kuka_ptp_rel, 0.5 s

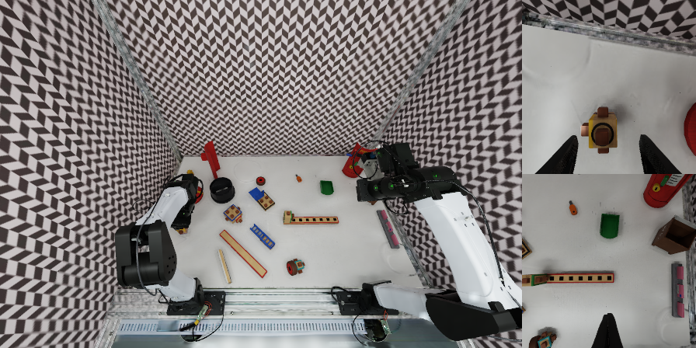R joints 8 77 94 -78 3 5, 293 -270 283, 47 1 -88, 5 -100 1, 0. L joints 6 94 67 -62 -29 -94, 270 420 95, -7 49 -87, 98 17 2, 57. Camera -44 66 797, 63 1 -78, 0 -100 -1

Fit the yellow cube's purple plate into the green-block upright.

L: PTP_REL {A1 0.32, A2 0.24, A3 -0.43, A4 0.84, A5 0.00, A6 0.40}
L: GRIP(57.4)
